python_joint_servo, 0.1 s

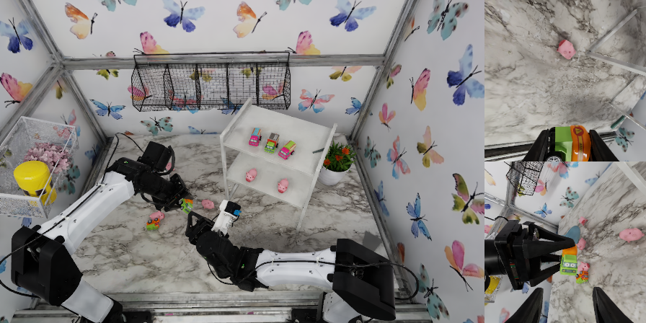R joints 72 87 47 21 39 72, 235 61 204, 83 48 -27, 6 -56 -83, 49. L joints -24 92 81 -57 19 -56, 311 114 178, 18 -42 -89, 44 -78 46, 37. Camera -122 -61 893, 63 -1 -77, -1 -100 0
right.servo_j([1.264, 1.517, 0.817, 0.360, 0.685, 1.252])
right.gripper.move(0.049)
left.servo_j([-0.418, 1.612, 1.405, -1.002, 0.329, -0.974])
left.gripper.move(0.037)

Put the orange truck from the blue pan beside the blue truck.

right.servo_j([1.264, 1.519, 0.824, 0.358, 0.684, 1.252])
left.servo_j([-0.426, 1.580, 1.400, -0.975, 0.358, -0.976])
left.gripper.move(0.033)
